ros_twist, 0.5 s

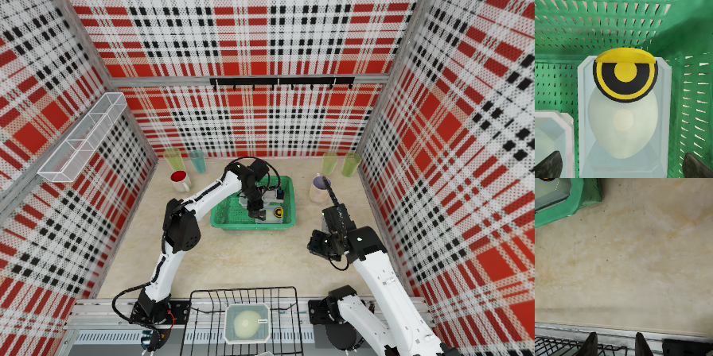R 159 -219 170, 29 32 -90, -21 -90 -38, 28. L 352 -49 105, -3 -34 -94, -100 2 3, 90. Camera -123 -72 866, 65 1 -76, 0 -100 -1

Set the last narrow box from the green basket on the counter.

right_twist: {linear: {x: 0.000, y: 0.000, z: 0.000}, angular: {x: 0.00, y: 0.00, z: 0.00}}
right_gripper: {position: 0.028}
left_twist: {linear: {x: 0.006, y: -0.002, z: -0.085}, angular: {x: 0.01, y: 0.00, z: 0.00}}
left_gripper: {position: 0.089}
